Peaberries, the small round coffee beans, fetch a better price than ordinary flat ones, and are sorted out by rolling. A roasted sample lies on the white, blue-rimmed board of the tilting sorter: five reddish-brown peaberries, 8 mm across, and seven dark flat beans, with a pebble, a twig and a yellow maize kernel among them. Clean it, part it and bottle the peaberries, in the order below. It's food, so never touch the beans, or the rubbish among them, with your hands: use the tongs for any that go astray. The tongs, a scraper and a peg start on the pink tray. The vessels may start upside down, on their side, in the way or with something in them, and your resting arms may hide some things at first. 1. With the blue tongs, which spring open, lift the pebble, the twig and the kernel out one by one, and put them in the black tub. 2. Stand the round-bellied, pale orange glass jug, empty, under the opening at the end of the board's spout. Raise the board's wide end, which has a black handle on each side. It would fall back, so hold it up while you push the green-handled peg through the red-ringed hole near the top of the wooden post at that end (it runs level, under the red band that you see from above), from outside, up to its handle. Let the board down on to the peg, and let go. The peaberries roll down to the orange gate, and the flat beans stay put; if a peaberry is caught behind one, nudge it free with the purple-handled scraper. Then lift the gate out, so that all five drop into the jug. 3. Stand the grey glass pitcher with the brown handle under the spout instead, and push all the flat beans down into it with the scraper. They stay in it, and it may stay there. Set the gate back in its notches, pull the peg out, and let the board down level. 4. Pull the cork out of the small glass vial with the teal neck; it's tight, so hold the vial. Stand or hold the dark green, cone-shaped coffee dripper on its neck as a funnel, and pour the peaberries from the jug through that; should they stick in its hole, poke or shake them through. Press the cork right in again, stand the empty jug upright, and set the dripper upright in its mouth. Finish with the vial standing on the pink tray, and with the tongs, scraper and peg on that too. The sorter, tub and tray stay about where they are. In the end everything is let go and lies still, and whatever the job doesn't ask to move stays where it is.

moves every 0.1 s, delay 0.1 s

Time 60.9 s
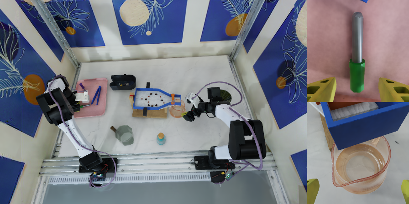C559 R530713365428561534543502590092 L364730380503600501526500404046

R507471496504498504500 L500505500
R505469496504498504500 L499502500
R503468495504499504500
R502466494503499504500
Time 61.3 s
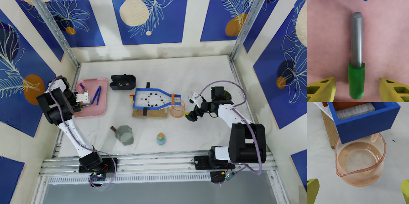C559 R532710364428561534543501590092 L364732380503600501526500404046

R501464493503500504500
R501458492503502504500
R501454489502503504500
R495446483501509504500
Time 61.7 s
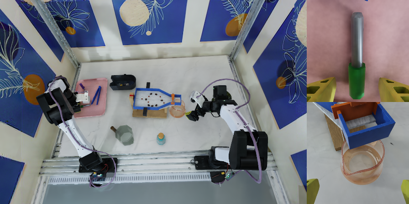C559 R533703362428560535544499590092 L364732380503600501526500404046

R490440478500514504500
R475436470498526504500
R463434466495535504500
R454444469493548504500
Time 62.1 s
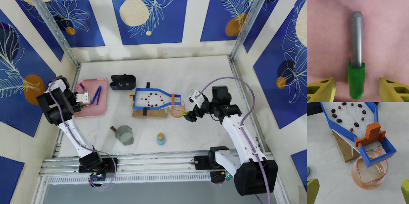C559 R525687353431558543550496586092 L364732380503600501526500404046

R457453481492561505500
R459471496493572504500
R454482503495580502500
R443491505501579502500
